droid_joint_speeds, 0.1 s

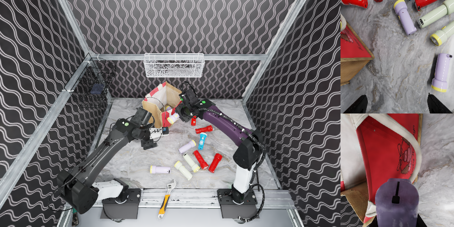R joints 38 109 105 -48 1 81, 400 2 235, 49 37 -79, -52 -60 -61, 35. L joints -29 72 70 -62 13 51, 238 131 222, 27 -40 -88, -96 -16 -22, 76. Camera -130 48 891, 63 0 -78, 1 -100 0

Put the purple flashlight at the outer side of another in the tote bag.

[0.08, 0.03, 0.29, 0.09, 0.20, -0.25, 1.00, -0.31, -0.15, -0.36, 0.00, -0.18, -0.12, 0.17]
